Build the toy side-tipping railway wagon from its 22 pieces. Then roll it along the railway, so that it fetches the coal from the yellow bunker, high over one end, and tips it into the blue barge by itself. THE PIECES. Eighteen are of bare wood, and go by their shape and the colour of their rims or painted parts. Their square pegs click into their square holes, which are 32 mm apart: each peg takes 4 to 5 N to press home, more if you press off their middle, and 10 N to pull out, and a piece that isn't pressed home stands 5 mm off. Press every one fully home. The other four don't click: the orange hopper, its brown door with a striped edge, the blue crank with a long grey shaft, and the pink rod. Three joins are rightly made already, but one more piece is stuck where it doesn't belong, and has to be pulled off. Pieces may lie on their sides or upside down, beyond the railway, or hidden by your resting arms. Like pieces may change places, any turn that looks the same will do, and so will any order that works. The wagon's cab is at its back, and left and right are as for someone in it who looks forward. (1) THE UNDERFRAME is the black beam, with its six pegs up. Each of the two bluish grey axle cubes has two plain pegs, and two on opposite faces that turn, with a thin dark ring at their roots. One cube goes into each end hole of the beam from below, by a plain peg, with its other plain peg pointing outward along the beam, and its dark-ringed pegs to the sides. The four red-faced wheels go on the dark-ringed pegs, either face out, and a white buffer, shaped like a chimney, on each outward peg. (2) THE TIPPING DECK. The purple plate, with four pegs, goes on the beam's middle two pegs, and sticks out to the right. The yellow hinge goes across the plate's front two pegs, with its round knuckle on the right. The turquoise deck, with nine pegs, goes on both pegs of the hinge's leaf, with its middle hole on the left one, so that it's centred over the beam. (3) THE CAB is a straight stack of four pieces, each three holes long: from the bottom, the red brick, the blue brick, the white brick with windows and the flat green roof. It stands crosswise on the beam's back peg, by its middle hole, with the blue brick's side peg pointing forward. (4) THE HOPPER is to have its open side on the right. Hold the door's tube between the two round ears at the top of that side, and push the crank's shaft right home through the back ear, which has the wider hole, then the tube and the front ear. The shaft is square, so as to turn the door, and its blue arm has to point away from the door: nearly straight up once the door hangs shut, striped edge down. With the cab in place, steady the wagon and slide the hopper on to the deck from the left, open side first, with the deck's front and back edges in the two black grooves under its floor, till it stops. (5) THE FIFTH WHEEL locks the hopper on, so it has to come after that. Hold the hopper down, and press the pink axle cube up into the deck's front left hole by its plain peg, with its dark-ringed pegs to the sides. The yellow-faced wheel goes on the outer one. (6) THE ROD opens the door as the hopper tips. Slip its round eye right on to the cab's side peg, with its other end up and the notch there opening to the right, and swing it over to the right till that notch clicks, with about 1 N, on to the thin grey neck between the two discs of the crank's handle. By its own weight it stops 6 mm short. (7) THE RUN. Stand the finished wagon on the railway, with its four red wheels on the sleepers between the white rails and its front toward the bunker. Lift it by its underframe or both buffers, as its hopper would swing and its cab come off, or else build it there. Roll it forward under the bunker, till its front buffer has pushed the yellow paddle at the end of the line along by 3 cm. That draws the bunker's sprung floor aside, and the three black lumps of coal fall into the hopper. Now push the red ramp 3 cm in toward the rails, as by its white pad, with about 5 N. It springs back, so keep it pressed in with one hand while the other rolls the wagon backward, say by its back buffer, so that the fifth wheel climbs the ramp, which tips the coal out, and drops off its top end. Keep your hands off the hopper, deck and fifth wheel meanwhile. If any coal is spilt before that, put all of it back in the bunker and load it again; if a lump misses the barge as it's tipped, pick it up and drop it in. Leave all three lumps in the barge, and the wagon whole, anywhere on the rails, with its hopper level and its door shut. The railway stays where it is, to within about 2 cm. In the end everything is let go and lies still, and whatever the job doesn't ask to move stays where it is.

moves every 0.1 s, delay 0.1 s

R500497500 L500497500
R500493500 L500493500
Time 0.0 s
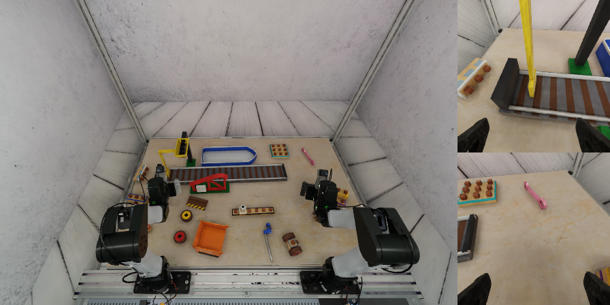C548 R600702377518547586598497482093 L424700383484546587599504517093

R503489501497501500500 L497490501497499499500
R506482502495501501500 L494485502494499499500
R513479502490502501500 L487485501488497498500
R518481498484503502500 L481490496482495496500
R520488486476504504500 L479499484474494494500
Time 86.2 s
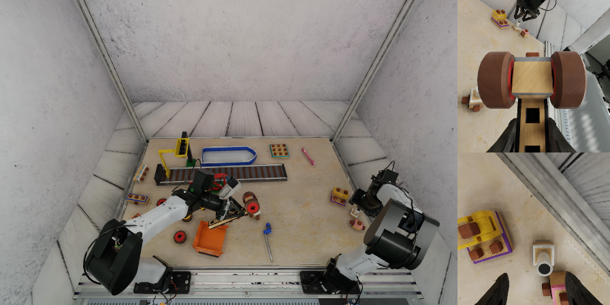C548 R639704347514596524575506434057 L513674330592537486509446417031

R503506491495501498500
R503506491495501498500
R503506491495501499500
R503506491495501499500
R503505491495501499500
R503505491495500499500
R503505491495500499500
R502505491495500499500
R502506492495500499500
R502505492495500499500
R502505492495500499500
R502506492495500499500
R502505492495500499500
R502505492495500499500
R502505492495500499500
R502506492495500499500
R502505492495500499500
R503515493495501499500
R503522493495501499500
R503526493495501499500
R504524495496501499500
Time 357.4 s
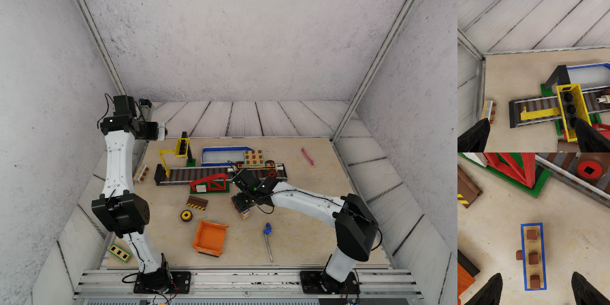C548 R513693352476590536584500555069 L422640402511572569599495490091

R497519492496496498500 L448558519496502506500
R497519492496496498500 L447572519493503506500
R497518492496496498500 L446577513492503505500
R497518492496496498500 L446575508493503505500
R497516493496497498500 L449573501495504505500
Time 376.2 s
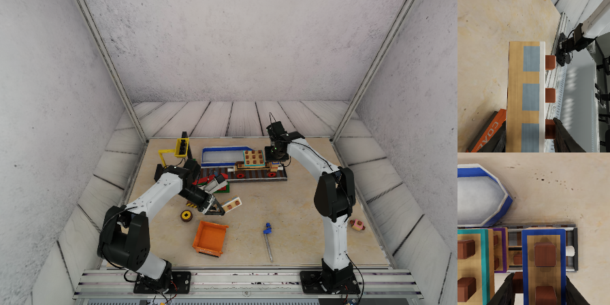C548 R552688404497591542600501504043 L494678332578558476527434430042

R500505501
R500505500
R500505500
R500505500
R500505500
R500505500
R500505500
R500505500
R499505500
R499505500
R499505500
R499505500
R499505500
R499505500
R499505500
R499504500
R499504500
R499504500
R499504500
R499504500
R499507497497499499490
R498510495495499499490
R498512493494499499490
R498511492494499499490
R497509490493498499490
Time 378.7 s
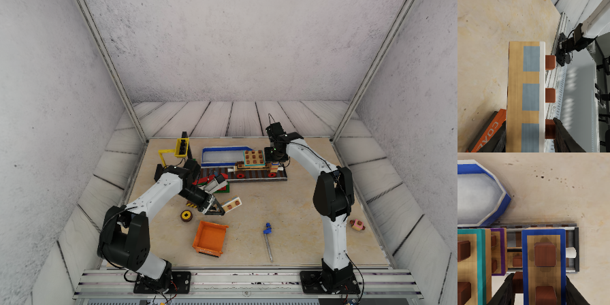C548 R552690404498591541600500504043 L494678332578558476527434430043

R497510488493498499490
R497513486491498499490
R497513487492498500490
R497513487492498500490
R497513487492498499490
R497513487492498499490
R498513487492498499490
R497513487492498500490
R497513487492498500490
R497513487492498500490
R498513487492498500490
R497513487492498500490
R498512487492498499490
R498512487492498499490
R498512488492498499490
R498511489493499499490
R498511489493499499490
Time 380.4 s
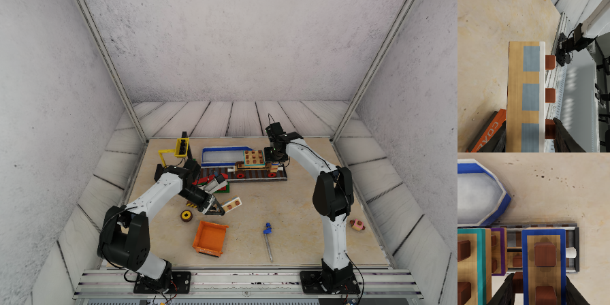C548 R552690404498591541600500504043 L494678332578558476527434430043

R498511489493499500490
R498511489493499500490
R498511488493499500490
R499511489493499500490
R499511489493499500490
R499512488493499499490
R499512488493499499490
R499512488493499499490
R499512488492499500490
R499512488492499500490
R501508494496500500490
R502504499498501500490
R503512495495501499490
R504521489491501498490
R505533481486500497490
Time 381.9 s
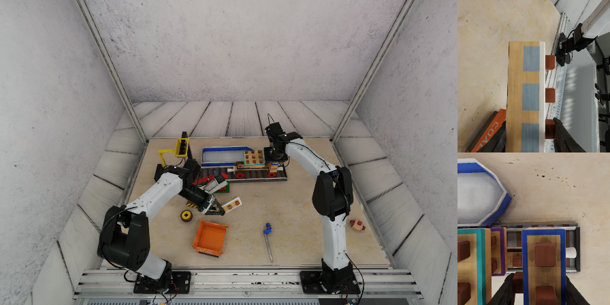C548 R551690404498591540600500504043 L494678332578558476527434430043

R507544474482500497490
R509552467478500496490
R511562459474499494490
R510562458473499495490
R510562457473499495490
R511562456473499495490
R512563454472499494490
R512561457473499494490
R512560458473499493490
R509544471481499495490
R505529483488500498490
R503514493495500499490
R501499503501500500490
R501500502
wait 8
R500498502501500501490
R499494505503500501490
R498494504
R498494504
R498495504
R499495505
R499495505
R499494505
R499495504
R499495504
R499495504
R499495504
R499494504
R498495504
R499495504
R499495504
R499495504
R498495504
R499495504
R499495504
R499495504
R498495504
R499495504
R499495504
R499495504
R499495504
R499495504
R499495504
R499495504
R499495504
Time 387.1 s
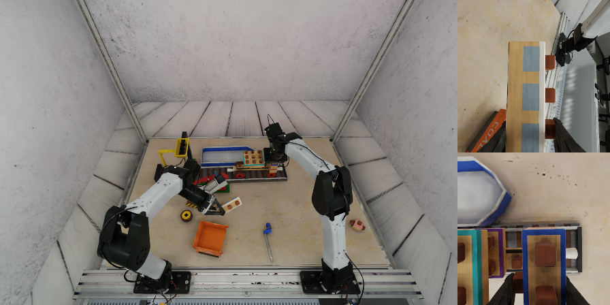C548 R551691404498592540600501504043 L494678332578558476527434430043

R500495504
R501495504
R501495504
R501495504
R500495504
R499495504503500501490
R499495504
R500495504
R499495504
R499495504
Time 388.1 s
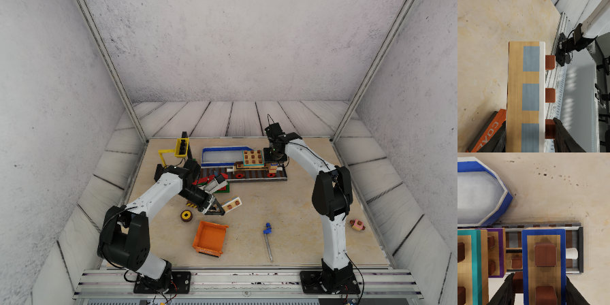C548 R551691404497592540600501504043 L494678332578558476527434430043

R499495504
R499495504
R498495504
R498495504
R498495504
R499495504
R499495504
R499495504
R499495504
R499495504
R499495504
R498495504
R498496504
R499495504
R499495504
R499495504
R498496504
R499495504
R499495504
R499496504
R498496504
R498496503
R499495503
R499496504502500500515
R499496504502500500515
R499495504502500500514
R502499497
R504501493496500498500
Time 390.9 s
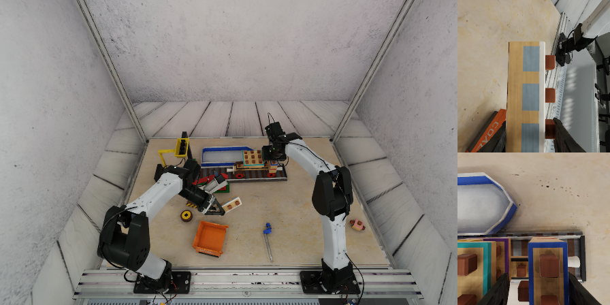C548 R550690407495589545600503504055 L494678332578558476527434430043

R504502491495500498500
R504502490495500498500
R504503490495500498500
R504503490495500498500
R504503490495500498500
R504497486494500498500
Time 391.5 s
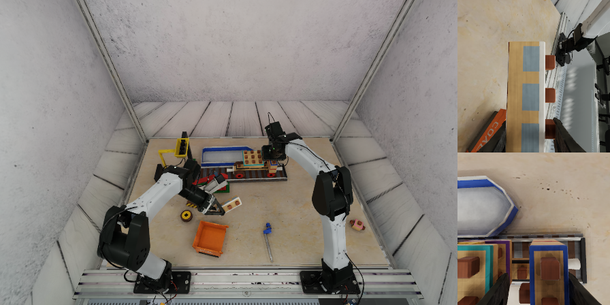C548 R549690408495588546600503504055 L494678332578558476527434430043

R504491482493500498500
R504485479493500497500
R503479479494500498500
R503480482495500498500
R503484484496500499500
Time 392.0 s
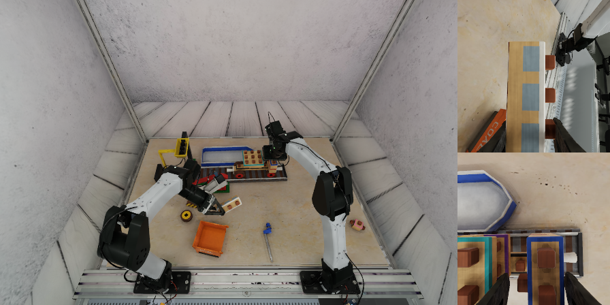C548 R550688406496590543600502504055 L494678332578558476527434430043

R502488486496500499500
R502492486496500499500
R502493487496500499500
R501492488496500499500
R501492488496500499500
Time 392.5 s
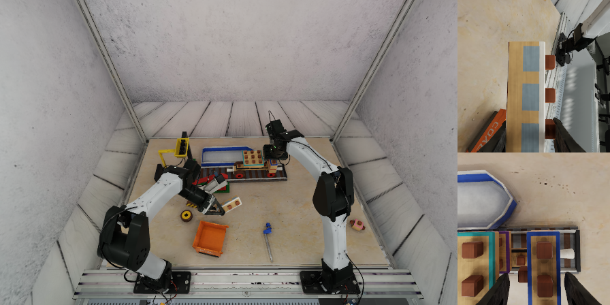C548 R550686405496590543600502504055 L494678332578558476527434430043

R501492488497500499500
R501492489497500499500
R501493489497500499500
R501493489497500499500
R501492489497500499500
R501493489497500499500
R501493489497500499500
R501493489497500499500
R501492489497500499500
R501492489497500499500
R501493490
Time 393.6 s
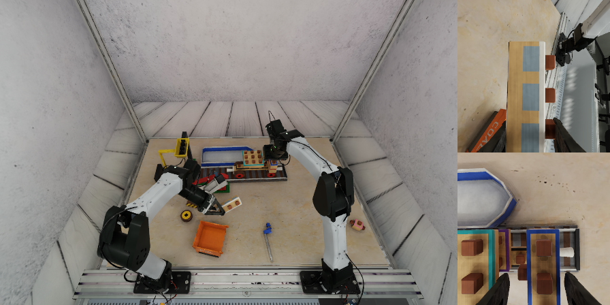C548 R550686404496591542600502504055 L494678332578558476527434430043

R501493492
R501493492
R501493492
R501493492
R501493492
R501493492
R501493494
R501495496
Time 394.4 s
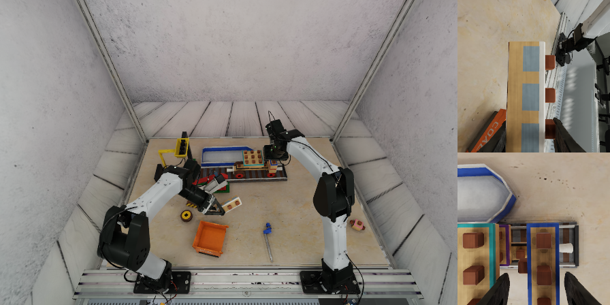C548 R550685403497591541600502505055 L494678332578558476527434430043

R501498497
R501500498
R501500498
R501499498
R500495496499500500500 L500498500
R499490495500499500500 L501497499499500499490
R494474489503495499500 L501496499498500498490
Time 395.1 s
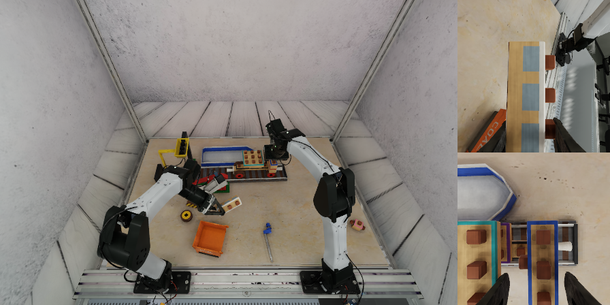C548 R551684402497591541600501505055 L494678332578558476527434430043

R490459483505490499500 L501494498498499498490
R484442472509483497500 L501494499498500498490
R480432465512478496500 L502495499
R476436458513472494500 L502495499
R475448455513469490500 L502495500
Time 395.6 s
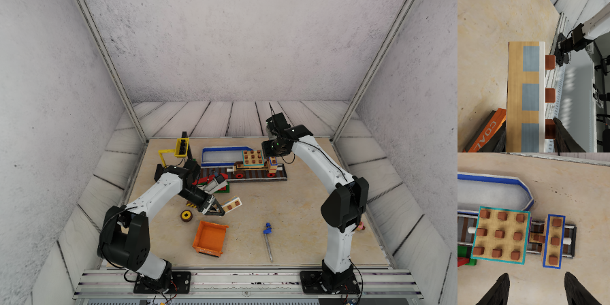C548 R544664394489585551598500521055 L494678331578557475527433431043

R472472453512464486500 L502495500
R469489454511461482500 L501495501
R466499456513459480500 L501495501
R464497459516458481500 L502495501
R467495458519458482500 L502495501
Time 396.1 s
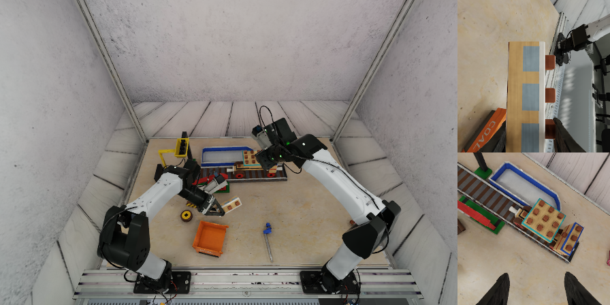C548 R531649373474578556576481562055 L494678331578557475527432431043

R470492458522458483500 L502495501
R473492457524458483500 L502495501
R474494456525458484500 L502495501
R476498457526459484500 L502495501
R477502457526460484500 L502495501
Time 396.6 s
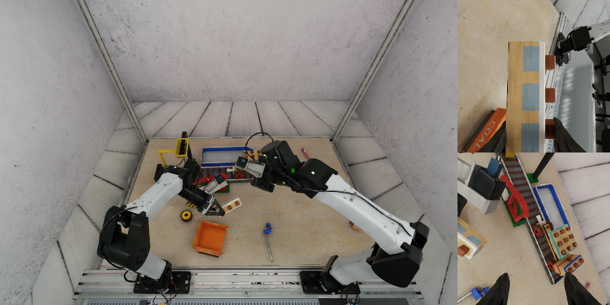C548 R520644352456570556528452583055 L494678331578557475527432432043

R477516460525462484500 L502495501
R476528463524463483500 L502495501
R475547472521467483500 L502495501
R473556480519471483500 L502495501
R473553492515479487500 L501496501
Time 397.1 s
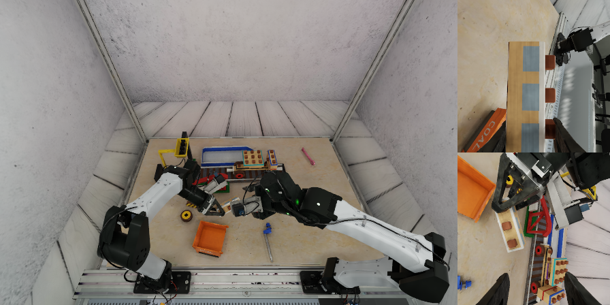C548 R513653333443567548477431569055 L494677331578557475527432432043

R473543500512484492500 L501496501
R476529509508491496500 L501498501
R480522511505495498500
R486515509503497499500
R491512506
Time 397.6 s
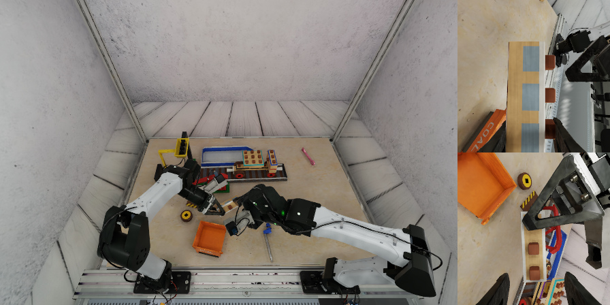C548 R506665332441567546460427556055 L494677331579556475526432432043

R495513504
R496515503
R497516503499500497500
R498517503499500497500
R498517503499500497500
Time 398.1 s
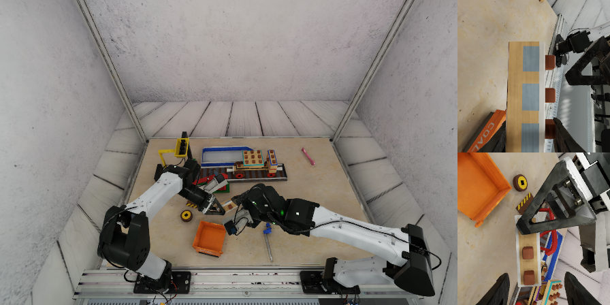C548 R504664333440565546461425554055 L494676331579556475526432432043

R498517503499500497500
R498516503499500497500
R498516503499500497500
R498515502499500497500
R498512502
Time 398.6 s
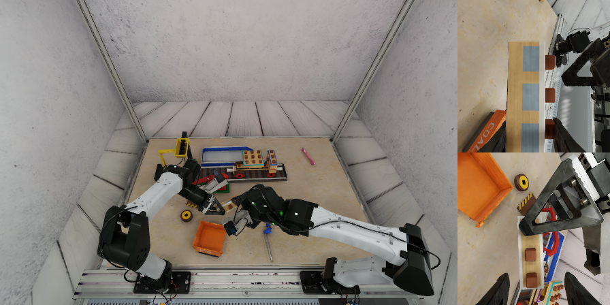C548 R504665333440566546461426554055 L494676331579556475526432432043

R498511502
R499511502
R499511502
R499511502
R499511502
R499511502
R499510502
R500507501
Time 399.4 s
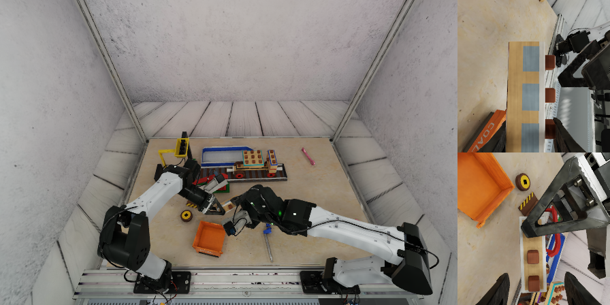C548 R504667333441566546460427555055 L494676331579556475526432431043

R500502501
hold
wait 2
R495505505
R491509508
R489512509
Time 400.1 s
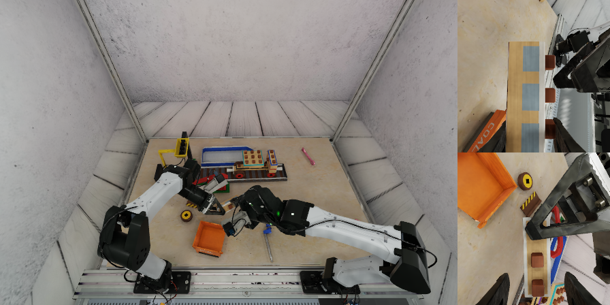C548 R503669334441567546459427555055 L494676331579556475526432431043

R492508507
R493505507
R494503506
R494505507
R494505506
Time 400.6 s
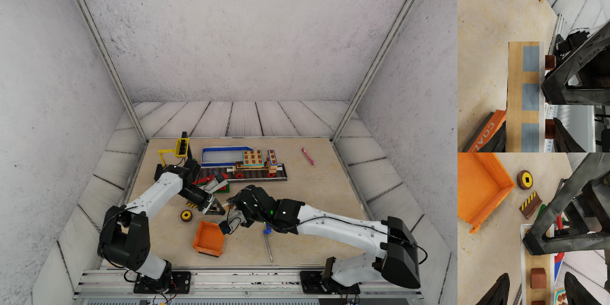C548 R500672336442567546459427555055 L494676331579556475526432431043

R494505506
R493505505
R494503504
R496501502
R497499501
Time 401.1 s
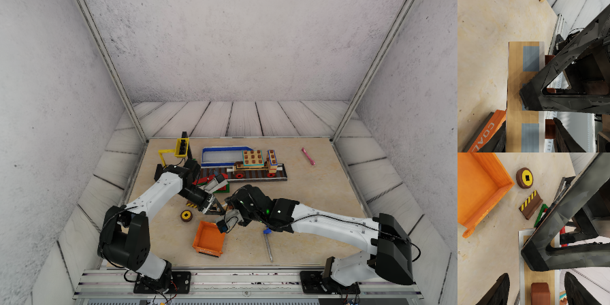C548 R499675338443567546459427555055 L494676331579556475526432431043

R498498501
R498499501
hold
hold
R499499500499499501460
R499499500498499501460
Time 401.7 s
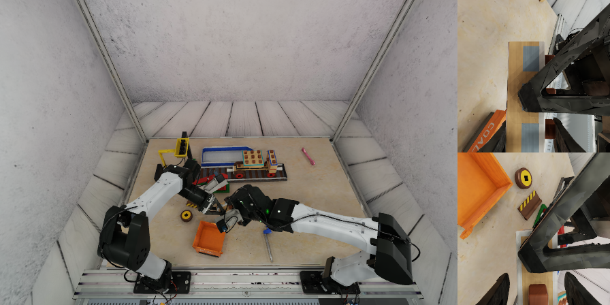C548 R498675338442567547459427554047 L494676331579556475526432431043

R498499500499499501462
R498499500499499501470
R498499500499499501470
R498499500499499501470
hold
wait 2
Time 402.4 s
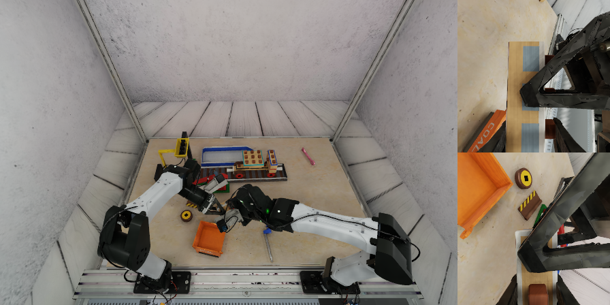C548 R498675339442567546459427555032 L494677331579556475526432432043

hold
R499499499
R499499499
hold
hold
hold
hold
R499498500
R499499500
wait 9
L500499500500500499522
L500499500500500499522
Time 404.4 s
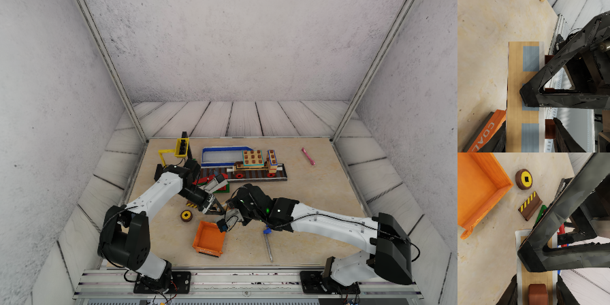C548 R498675339442567546459427555031 L494677331579556475526432432043

L500499500500500499520
R501498501
R502498501 L499502500498498502500
R502499502 L499502500498498502500
R502498502 L499502500497498502500
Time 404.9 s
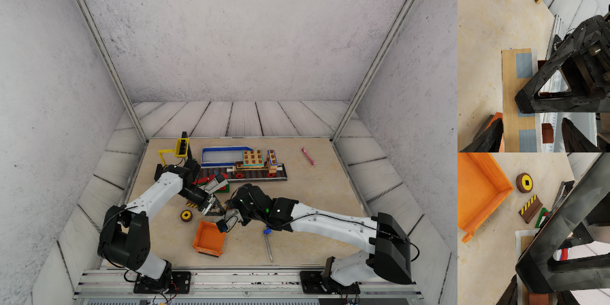C548 R497675338440567544459427555031 L495676331580554474523433429063

R502498502 L498502500497498502500
R502498502 L499502500497498503500
R502498502 L499502500497497503500
R502498502 L498502500497497503500
R502498502 L498503500497497503500
R502498501 L498503500497497503500
R502498501 L498503500497497503500
R502498501 L498503500497497503500
R502499501 L498502500497497503500
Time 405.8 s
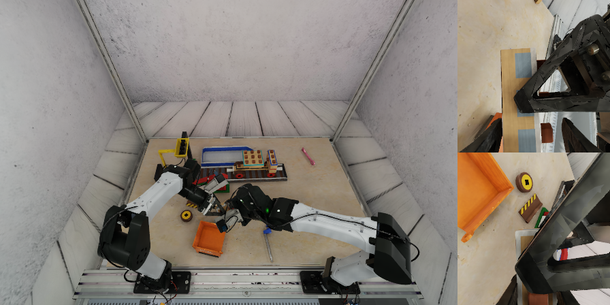C548 R498675338440567544459427555031 L495676331580554474523433429063

L498502500497498503500
L498503500498498502500
R501499501 L499503500498498502500
R501499501 L499503500498498502500
R501499500 L498503500498499502500
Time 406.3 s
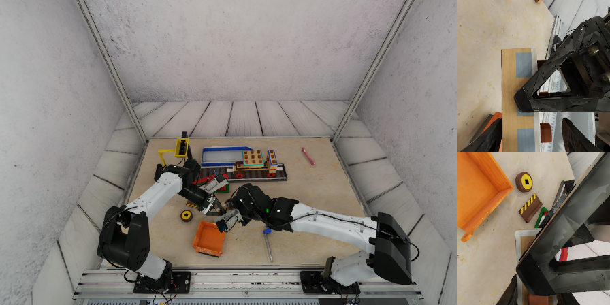C548 R498675338441567544459427555031 L495676331580554474524432430063

L498503500
L498503500
L499503500
L499503500
L499503500
L498503500
L496502501
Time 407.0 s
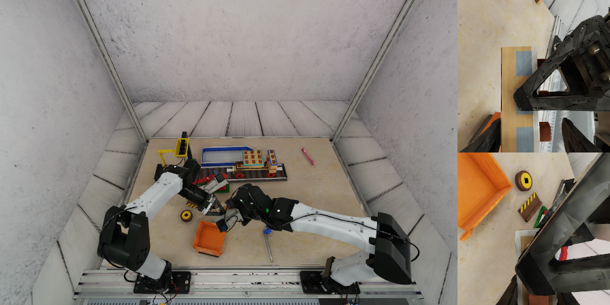C548 R498675339441567545459427555031 L495676331580554474524432431063

R501498500 L493501502
L486497504499499503500
L481492506
L476489507
L472490505498500503500
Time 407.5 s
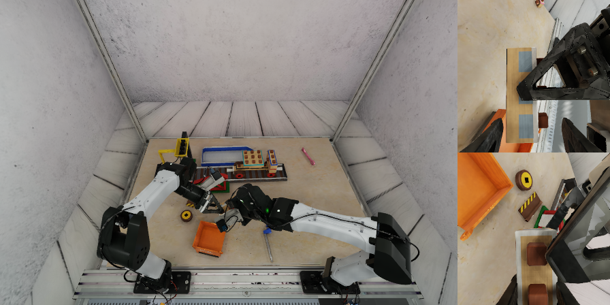C548 R498675339441567545459427555031 L491672333581554477525433430063

R501497506497504501490 L468495504495499505500
R502496512495507502490 L465499503494497507500
R504493526490516504490 L458512504491490512500
R507495538485523505490 L452523505489484516500
R512499548479531506490 L444536505486475521500
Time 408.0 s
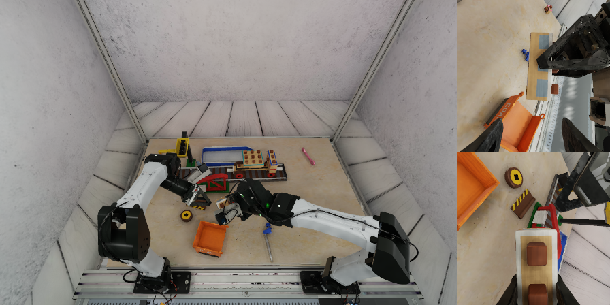C548 R498670344442566548467428560031 L479669339580557484534434433063

R517501551476535506490 L439545503483468524500
R523503551474538507490 L436548502483463525500
R527505549474539508490 L434547504484460525500
R532509546474540509490 L430547501484457524500
R535511544474540509490 L426546498484455524500
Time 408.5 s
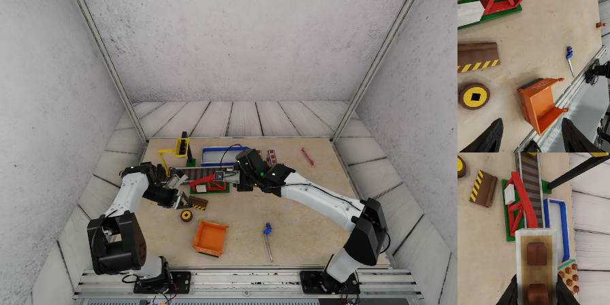C548 R505664367456572554507443582031 L456683341567574504571438468063

R538512541475541510490 L422542490484454523500
R540513540476541510490 L419539484484454523500
R544514536477542510490 L421533474483457522500
R546515534478542511490 L425530467482460521500
R549517530479543511490 L431526458481462519500
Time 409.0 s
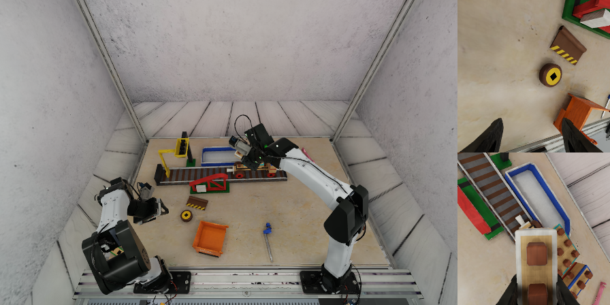C548 R519661386472579555556467576031 L427696336539590521587456524063

R551518528479543511490 L436525451481462517500
R552522525480543511490 L442522444480462516500
R554526523480544510490 L447520439479462515500
R552534518480542509490 L456518439479465514500
R548539516481539508490 L463516439480467512500
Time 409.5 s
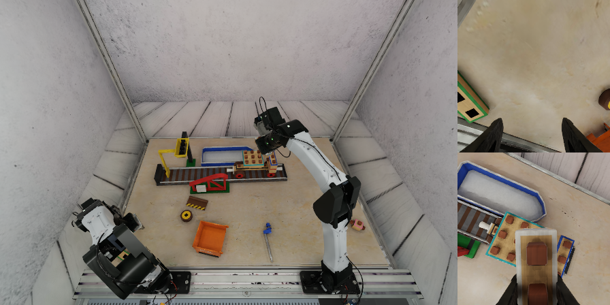C548 R539662400487585551592491539031 L405703319513598516568479570063

R537541509483531505490 L474513449483474510500
R527538505485524503490 L481510459486480508500
R514529500489515501490 L490507473489488505500
R506520497492508500490 L494505482492492503500
R503515495494504499490 L497505487493495502500
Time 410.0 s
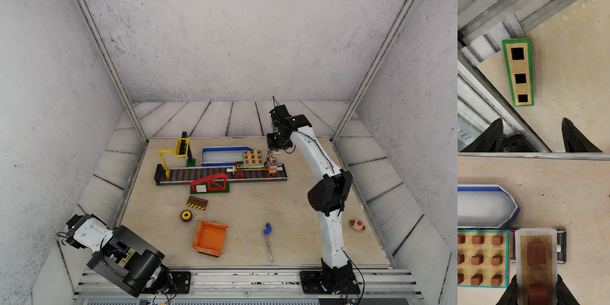C548 R552670406496591542600501507031 L397706306502600505549494587063

R502513496496503499490 L498505489494496502500
R502514497496502499490 L499505489494496501500
R502514497496502499490 L499505490495497501500
R501514498496501499490 L499505490495497501500
R501514498496501498490 L500505490495497501500
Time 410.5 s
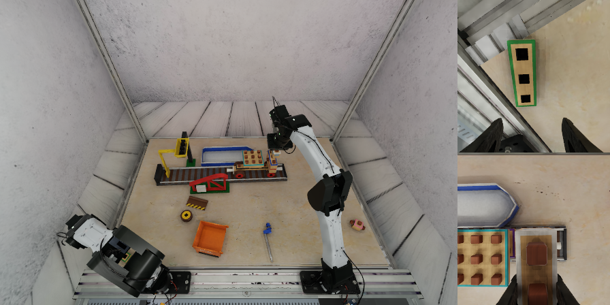C548 R552670405496591541600502505031 L396706305501600504548496588063

R501514498496501498490 L500505490495497501500
R502514498496501498490 L500505490495497501500
R502514498496501498490 L500504490495497501500
R501514498496501498490 L499504490495497501500
R501514498496501498490 L499503491495497501500
R501514498496501499490 L499503492496497501500
R501513498496501499490 L500503493496498500500
R502514498496501498490 L500503493496498500500
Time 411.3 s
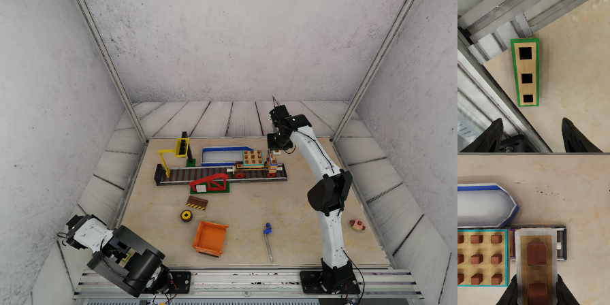C548 R552670405496591541600502505031 L396706304501600503547497588063

R501514498496501498490 L500503493496498500500
R501514498496501498490 L500503493496498500500
R501514498496501498490 L500503493497498500500
R502514498496501498490 L500503493497498500500
R502513498496501498490 L500503494497498500500
R501513498496501499490 L500503495497499500500
R501513498496501499490 L500503495497499500500
R501513498497501499490 L501503496
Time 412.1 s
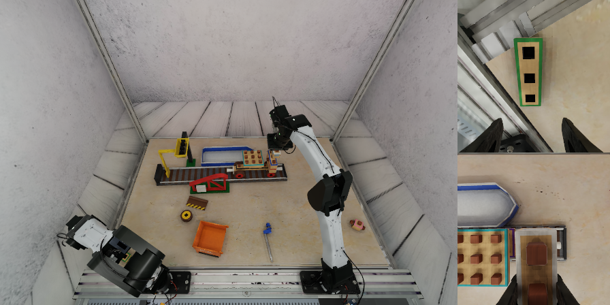C548 R552670405496591541600502505031 L396706304500600502546498589063

R501513498497501499490 L501503496
R501517498496501499490 L501503496
R500517499497500499490 L501502496
R499518499 L501502496
R499519499 L501502496
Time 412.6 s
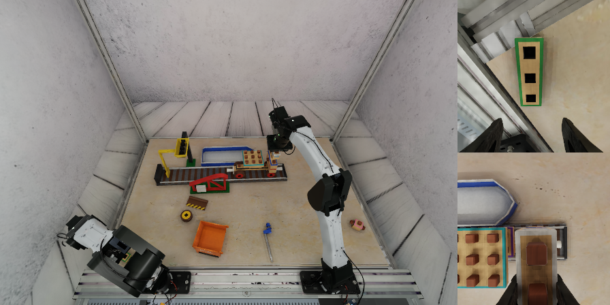C548 R552673404497592539600501505031 L396706304500600502546499589063

R498515500 L501502497
R498508500 L500502497
R498503500 L501502497
R498501499 L501502497
R498497499 L501502497
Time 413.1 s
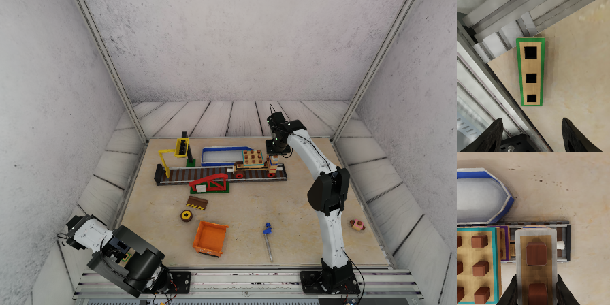C548 R552680404498593536600500505031 L396706303500600501546499589063

R498494499 L501502498
R498493499 L501502498
R498493499 L501502498
R498493499 L501502498
R498494499 L501502497
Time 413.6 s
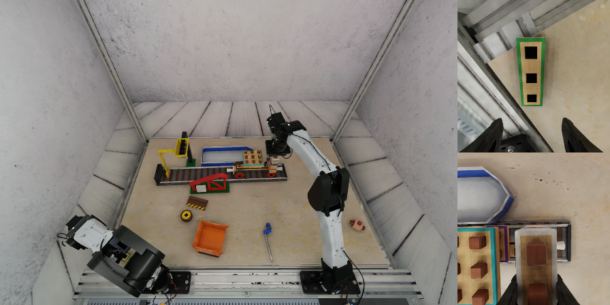C548 R552681404498593536600500504031 L396706303500600501546499589063

R498494499 L501502498
R498494499 L501502498
R498494499 L501502499
R498494499 L501502499
R498494499
